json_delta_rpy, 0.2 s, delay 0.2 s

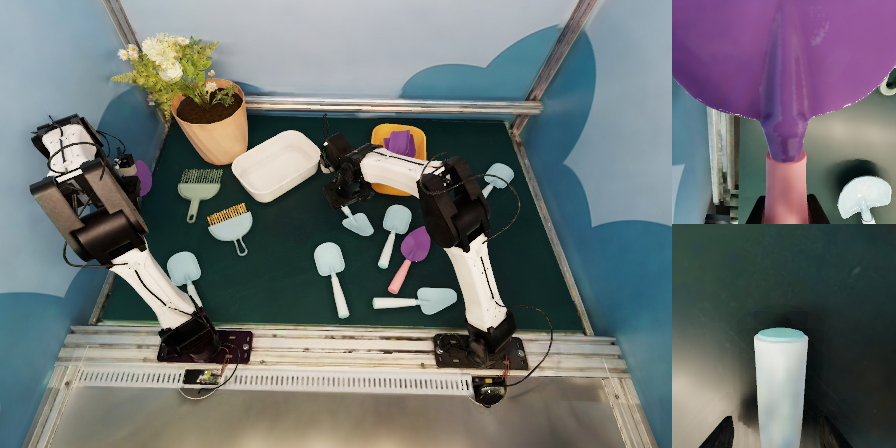R 402 11 21, 26 17 -95, 53 -85 0, 51. L 284 517 113, -1 0 -100, 14 -99 0, 22. Camera -189 27 820, 54 -1 -84, 2 -100 2

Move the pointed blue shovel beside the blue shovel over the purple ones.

{"right": {"position": {"x": -0.1, "y": 0.4, "z": -8.1}, "grip": 0.57}, "left": {"grip": 0.10}}
